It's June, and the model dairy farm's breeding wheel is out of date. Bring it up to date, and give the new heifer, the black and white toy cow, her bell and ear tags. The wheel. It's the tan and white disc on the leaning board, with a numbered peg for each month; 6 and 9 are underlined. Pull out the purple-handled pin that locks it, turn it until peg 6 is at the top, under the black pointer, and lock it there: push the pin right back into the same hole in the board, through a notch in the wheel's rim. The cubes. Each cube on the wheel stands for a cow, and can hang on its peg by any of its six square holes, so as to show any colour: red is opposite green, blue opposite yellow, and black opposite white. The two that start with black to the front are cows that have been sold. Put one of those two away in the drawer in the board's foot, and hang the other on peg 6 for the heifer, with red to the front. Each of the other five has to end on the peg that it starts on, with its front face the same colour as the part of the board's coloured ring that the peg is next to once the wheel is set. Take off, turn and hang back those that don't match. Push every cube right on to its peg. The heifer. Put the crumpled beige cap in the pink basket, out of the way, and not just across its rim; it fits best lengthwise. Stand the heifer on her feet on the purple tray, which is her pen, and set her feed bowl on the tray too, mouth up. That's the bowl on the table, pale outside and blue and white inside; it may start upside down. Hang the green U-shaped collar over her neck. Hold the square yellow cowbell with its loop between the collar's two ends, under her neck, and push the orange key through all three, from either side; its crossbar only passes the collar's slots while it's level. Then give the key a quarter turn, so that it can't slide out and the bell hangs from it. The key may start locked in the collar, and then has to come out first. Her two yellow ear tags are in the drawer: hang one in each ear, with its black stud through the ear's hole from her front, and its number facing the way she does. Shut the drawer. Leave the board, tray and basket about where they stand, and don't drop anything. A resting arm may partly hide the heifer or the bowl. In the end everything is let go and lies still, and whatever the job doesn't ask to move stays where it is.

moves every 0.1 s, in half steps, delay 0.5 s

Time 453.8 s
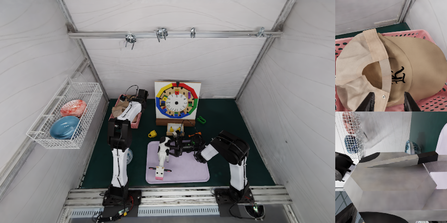C550 R499684336400499494498600501090 L430682415436561546541477588035

R553492498507494503500
R568496500513498501500
R575500503518502498500
R589518510533512489500
R599536518543522478500
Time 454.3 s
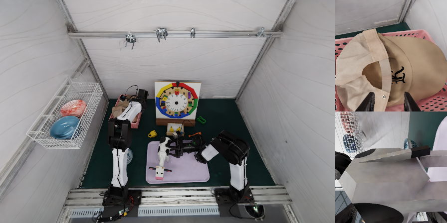C550 R502685335400500493500600500090 L430682415436561546541477588035

R608554541554530462500
R610568559561532450500
R606572582562530437500
R605582592559528428500
R601576602555518418500
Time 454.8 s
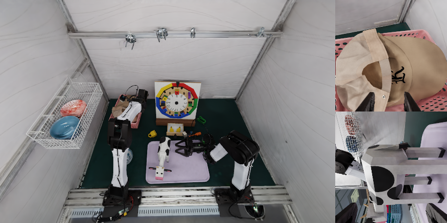C550 R517686337400503499503600507090 L430682415436561546541477588035

R602566606555510414500
R605560604549498408500
R606560599539492405500
R605564597528482402500
R606570590517476402500
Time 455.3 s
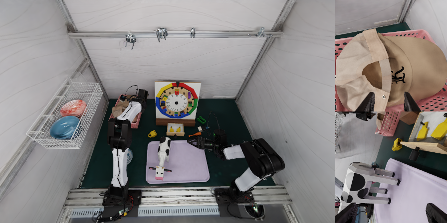C550 R540695355410530530541582541090 L430682415436561546541477588035

R594568590505472410500
R584560589498470418500
R559548591495472435500
R539542589492474446500
R521530572494482464500
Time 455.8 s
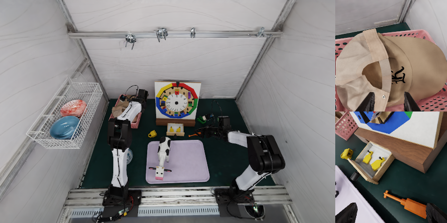C550 R559699380434560545572534561090 L430682415436561546541477588035

R507522557496490479500
R502522522494494490500
R499524506491496494500
R498526497491498496500
R498526497491498496500
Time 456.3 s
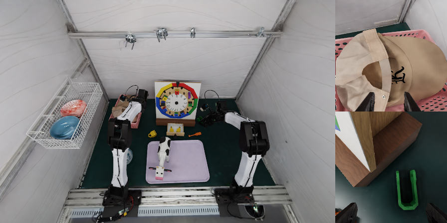C550 R569701404455578543570501572090 L430682415436561546541477588035

R497524499493498497500
R497524499493498497500
R497520499494500499500
R497512499
hold
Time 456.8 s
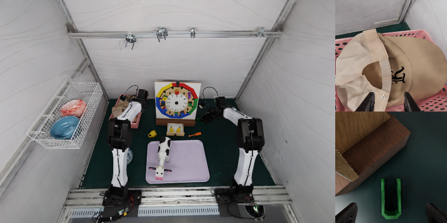C550 R570701407457580542568499573090 L430682415436561546541477588035

R497496502
R496496500
hold
hold
hold
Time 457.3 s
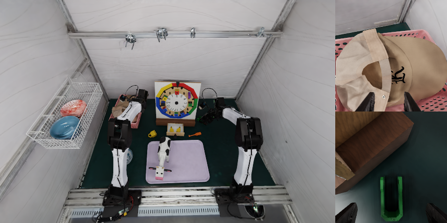C550 R571705407458582539568500573090 L430682415436561546541477588035

hold
hold
R500500500500500500461
R500500500500500500461
R500500500500500500479
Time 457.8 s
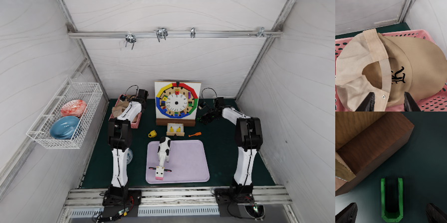C550 R570704407457582539568500574090 L430682415436561546541477588035

hold
hold
hold
R498504504
R494510509502498499500
R490516514
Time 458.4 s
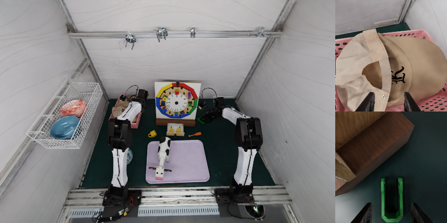C550 R570704407457582539568500574051 L430682415436561546541477588035

R489520516
R490520518
R493516519
R493512519503498501500
R492512517
R492512514
R495510510
R496506509
R496502509
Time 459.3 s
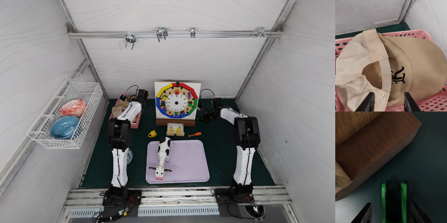C550 R568708408457582538567500574051 L430682415436561546541477588035

R496502509
R498502508
R498502508
R497502507
R499500506
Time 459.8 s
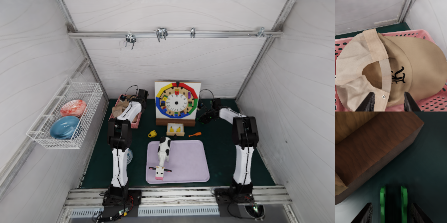C550 R567709409457582538566500575051 L430682415436561546541477588035

hold
hold
hold
hold
hold
R498504501
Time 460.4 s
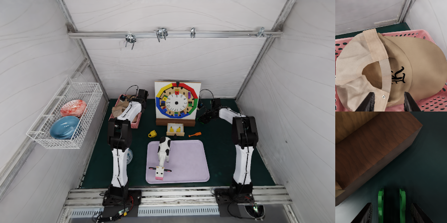C550 R567710410457582539566500575051 L430682415436561546541477588035

R495506503
R493510507
R491512508
R493510507
R493510504
R495510503
R497508502
R498504501
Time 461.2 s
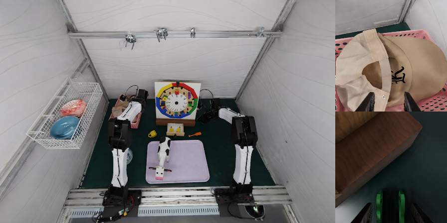C550 R566711411457582538566500575051 L430682415436561546541477588035

hold
hold
hold
hold
hold
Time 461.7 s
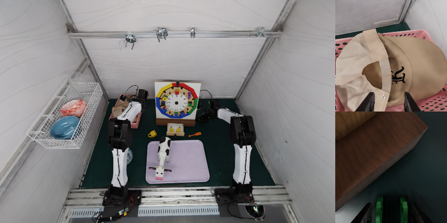C550 R565713412457581538566500575051 L430682415436561546541477588035

R501504497
R501504497
R501504497
R501504497
R501504497
R501504497
R501504497497500499471 L514496496492512505500
R501504497497500499471 L526490493484526512500
R501504497498500501485 L557480474469552522500
R501504497498500501490 L586466456460574530500
R502498492496500500490 L608440442459586533500
R503494486493500500490 L614424441463592535500
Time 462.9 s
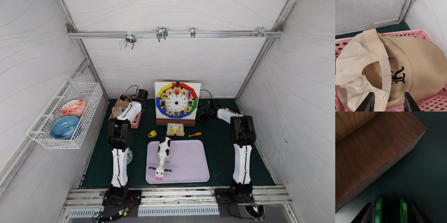C550 R565712412457581539566499575044 L430682415436561546541477588035

R506472480488500500490 L608428439464592537500
R508448471485500502490 L604444437463592539500
R518414465483504506490 L603454435464592544500
R524380464484506512490 L606458431467592545500
R542344462485512521490 L606456431470594547500
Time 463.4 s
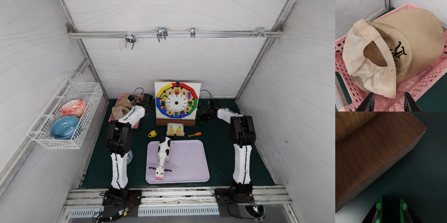C550 R565712412457581539566499575033 L445680406445564553574509567035

R562320459485518528490 L605452430473594547500
R562320452485526533490 L602454429474592549500
R548332441482530535490 L603456426478592552500
R499352423477530535490 L602460425479592553500
R460362417476530536490 L600462423482594554500
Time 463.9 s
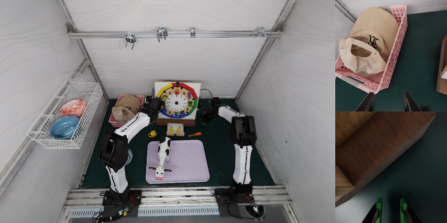C550 R567708407457585529567509573033 L464672394460565565591538518035

R427368402473530536490 L599460424487594555500
R409374392470530535490 L600456426491594553500
R400386386466530536490 L601448427497594552500
R403392386463530535490 L605442430500594549500
R401404394463532535490 L605436430506594548500
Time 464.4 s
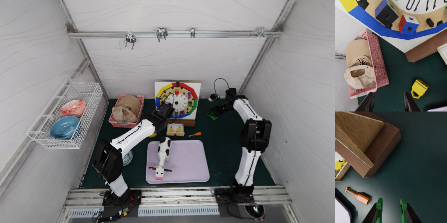C550 R578682400450581530577527557033 L487664380481566573569562462035

R399414403463534535490 L606436429508594547500
R392438410463532535490 L604440428511594547500
R386458420463530535490 L604442428514596548500
R410474439472520527490 L603452431514590545500
R435478456482512521490 L602462434516586544500
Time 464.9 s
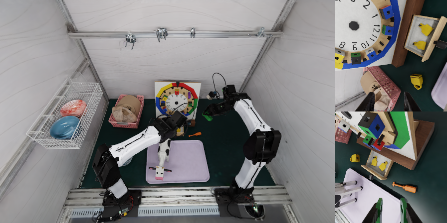C550 R558660381440576525579551535033 L510659364503567574505574433035

R469474477497506514490 L583476448511564529500
R490470485505500508490 L561482462507542515500
R498466489510498508490 L534488479502522503500
R499464491511498507490 L522488491500512500500
R499464491511498507490 L514492496499508498500
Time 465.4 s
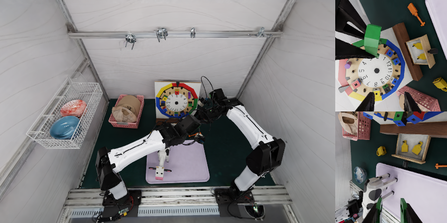C550 R537658366433573515574566510033 L530648350526565572450573453035

R499466491511498507490 L512492497498506497500
R500466493511498507490 L511494495497506495500
R499468494511498507490 L511494495497506495500
R499470494509498506490 L511494495498504497500
R498480497506498506490 L508494497
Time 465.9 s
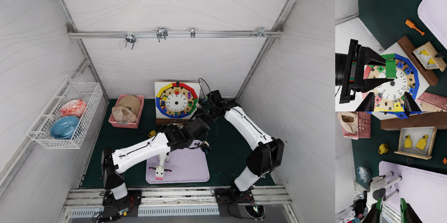C550 R536658365433573514574567507033 L536646345532565569437569464035

R499494498 L504496500
hold
hold
hold
hold
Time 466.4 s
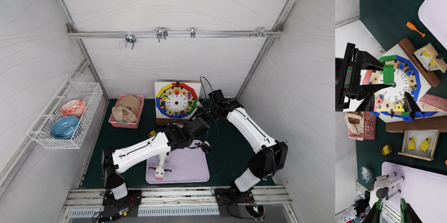C550 R536654364431570517572569510033 L538645345534565568437570465035

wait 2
L504502507
L506506513501500497500
L508508516
L507506515
L505508516
L506512517
L504516518500498500500
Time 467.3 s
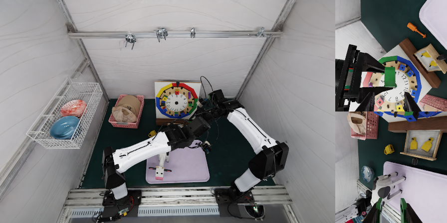C550 R536654364430569517571569511033 L538645345535565568437570465035

L502516518
L501514513
L501506509
L501502509
L500502507
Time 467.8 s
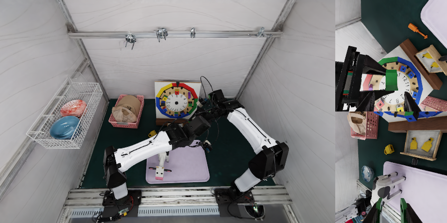C550 R536654364430569517571569511033 L539646347535565567437570465035

L500502507
L500504504
L500506500
L499508498
L499506498
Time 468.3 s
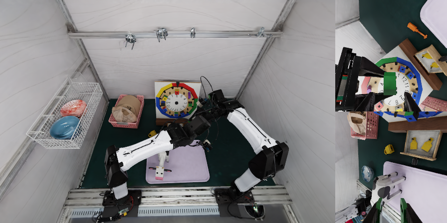C550 R536654364430569517571569511033 L539648348534565567437569465035

L499504498
hold
hold
L502502503
L507504507502502499500
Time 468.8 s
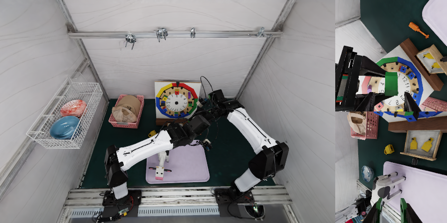C550 R536654364430569517571569511033 L540648349535565568438570465035

L509508511
L510512515
L510514515
L507510512
L506510510
L504510510498500501500
L503510508
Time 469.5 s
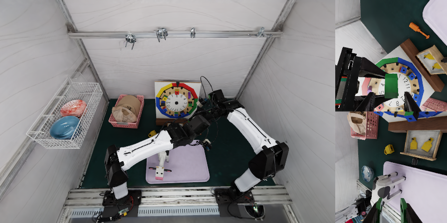C550 R536654364430569517571569511033 L540649350535565568438570466035

L501508506
hold
hold
hold
L501498502502500499473
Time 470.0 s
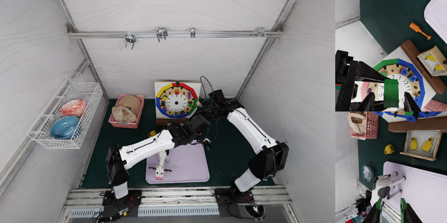C550 R536654364430569517571569511033 L541651352535565568437570465035

L501498502502500499473
L501498502502500499486
L501498502502500499492
L501498502502500499492
L500498500502500499492
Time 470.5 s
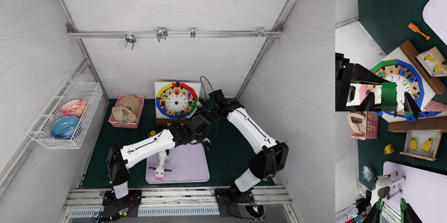C550 R536654364430569517571569511033 L541652352535565567437569465023

hold
hold
hold
hold
hold
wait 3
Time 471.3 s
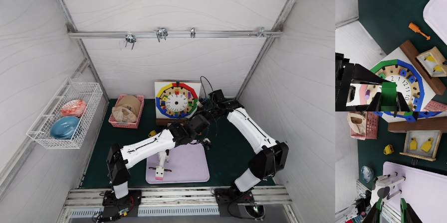C550 R536654364430569517571569511033 L541652352535565567437570465017

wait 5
R500498500500500500515
R500498500500500500515
R500498500500500500511
L499496498
L499496498
L499496498
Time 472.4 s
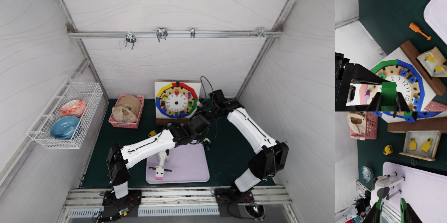C550 R536654364430569517571569511036 L541652352535565567437570466017

R514490492497498499500 L499496498
R528480480494496499500 L500496500
R536466482 L497498492496498500490
R540456489502498499500 L496500486493498500490
R527464497504498500500 L481498469480496494490
R513480501507498500500 L468494456468494487490
R506490501 L445486428445490476490
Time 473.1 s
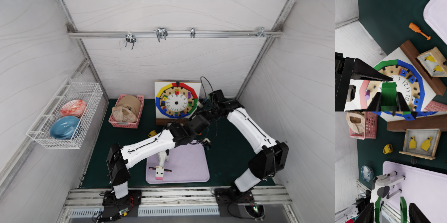C550 R537654363430570516572569510046 L541652352535565567437570466017

R504492502 L431484404424486465490
R504492502 L417486394409484460490
R504492502 L410490391401484458490
R504492502 L412506390398488458490
R504492502 L418516388397492456490
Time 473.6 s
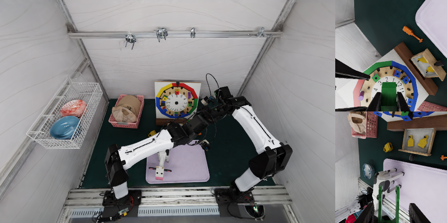C550 R542648362430570516572569509046 L538651347537571560440568457017

R504494502 L421532389397494456490
R503494501 L421536389399496455490
R500494500 L423542395404496456490
R500494500 L421542401409494456490
R500494500 L440538431432492470490
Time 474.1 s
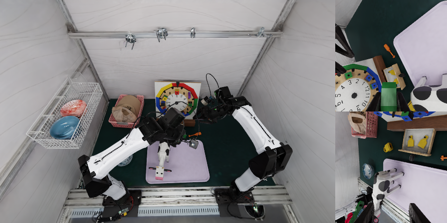C550 R542648362430570516572569510046 L520644333553579531463554425017

R500494500 L456536459452490483490
R500494500 L483518477470498490490
R500494500 L494512483480502494490
R500494500 L500504486485504495490
R500496500 L503504486488506496490
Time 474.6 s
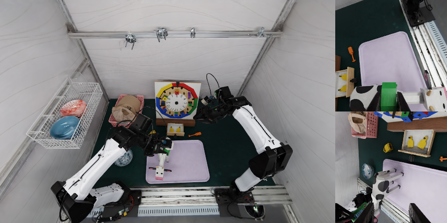C550 R542648362430570516572569511046 L499653318571570498483515403018

L503504489488504496490
L503506489489504497490
L502506492490502499490
L501506494493502500490
L501504497
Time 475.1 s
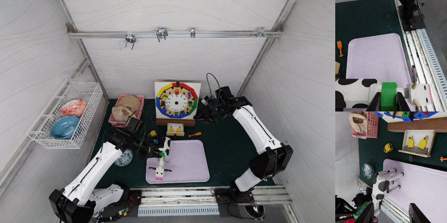C550 R542648362430570517572569511046 L495655315575566493487504401018

hold
hold
hold
hold
L499504503
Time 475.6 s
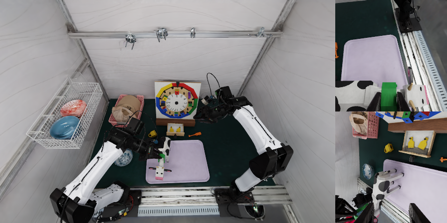C550 R542648362430570517571569512046 L496656314575565489486500401018

L500508504504498502490
L499516503506498501490
L499518503510498501490
L499512503510498501490
L500506504512498500490
L501508506510498501490
L500514504508498502490
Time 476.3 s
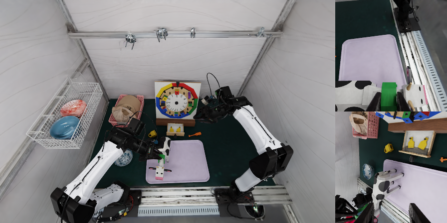C550 R542648362430570517571569512046 L495657313575565488486498401018

L499514503507498503490
L498512501507498503490
L499506503507498503490
L499502503507498503490
L500498504507498503490
